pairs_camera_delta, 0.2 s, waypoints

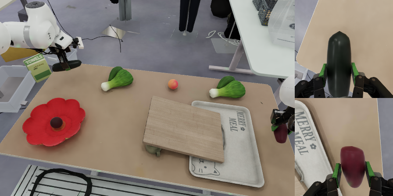R 529 125 764, -2 66 75, 96 23 -18, 46. L -424 -173 1022, 0 53 85, 36 79 -50, 45. Camera 744, 0 -66 -75

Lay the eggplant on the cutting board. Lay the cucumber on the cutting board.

R: position x=-55 y=-5 z=-22 rotation rx=-1.2 ry=+8.1 rz=+12.0 grip=-40 | L: position x=+49 y=+21 z=-40 rotation rx=-0.2 ry=+1.5 rz=+3.9 grip=-40
